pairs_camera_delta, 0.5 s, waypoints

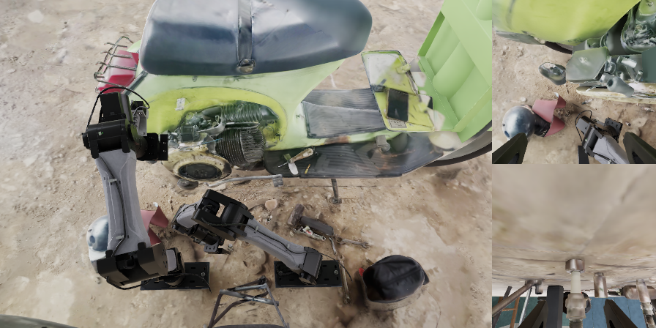R -67 314 1082, 59 52 62, 22 -84 50, 54. L -270 -38 774, -4 5 100, 100 -3 4, 92. Camera 1142, 2 -51 -86

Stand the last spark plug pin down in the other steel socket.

R: position x=-7 y=-14 z=-20 rotation rx=-0.2 ry=+0.4 rz=-0.2 grip=+1 | L: position x=+0 y=+0 z=+0
